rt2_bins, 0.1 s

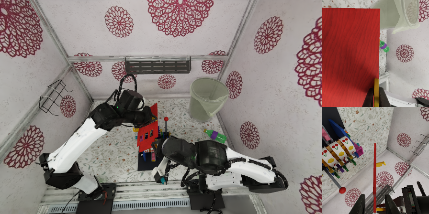R 112 -39 364, 52 61 -60, -1 71 71, 28. L 241 -31 383, 35 -66 -66, -2 -71 70, 6. Camera -116 -46 884, 65 -3 -76, -4 -100 0

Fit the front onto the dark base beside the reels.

0 130 130 126 129 128 128 182 128 128 128 128 128 128 255
